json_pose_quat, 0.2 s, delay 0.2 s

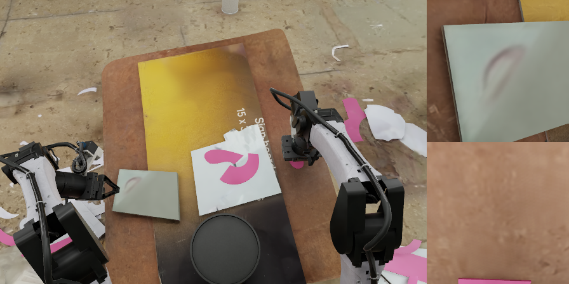R 486 -199 248, 24 -9 -97, -5 -100 8, 41. L 415 327 257, 23 -56 -79, -28 -82 50, 53. Camera 21 76 1038, 56 -4 -83, -8 -100 0
{"right": {"position": [0.486, -0.199, 0.248], "rotation": [0.044, 0.991, -0.022, 0.123], "gripper": 0.041}, "left": {"position": [0.415, 0.327, 0.257], "rotation": [0.283, 0.941, -0.102, 0.153], "gripper": 0.053}}

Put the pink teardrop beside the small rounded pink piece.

{"right": {"position": [0.486, -0.201, 0.272], "rotation": [0.061, 0.987, -0.021, 0.145], "gripper": 0.038}, "left": {"rotation": [0.284, 0.941, -0.101, 0.154]}}
